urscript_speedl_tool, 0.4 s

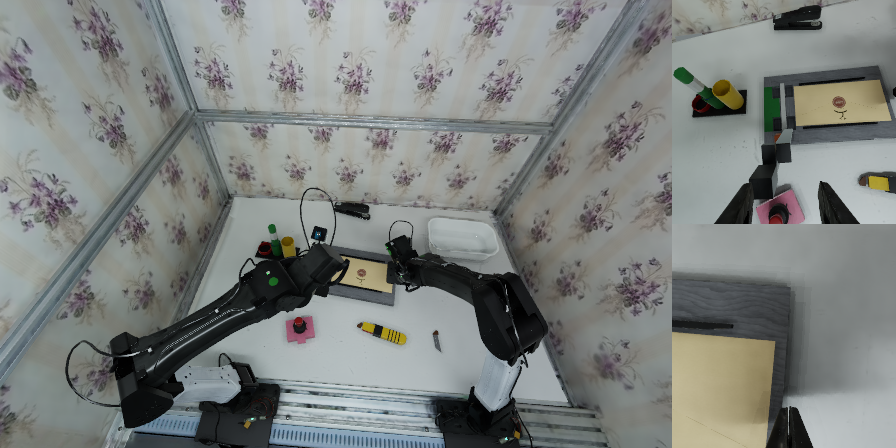R 222 843 498, 6 88 46, 99 0 -13, 0. L -45 622 384, 11 70 71, 97 9 -24, 44. Camera 889, 1 76 65, 100 -1 0

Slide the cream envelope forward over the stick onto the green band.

speedl(in_tool([0.000, 0.000, 0.000, 0.00, 0.00, 0.00]), a=5) # right
rq_move(255) # right
speedl(in_tool([-0.043, -0.022, -0.026, -0.03, 0.18, -0.06]), a=5) # left
rq_move(137) # left
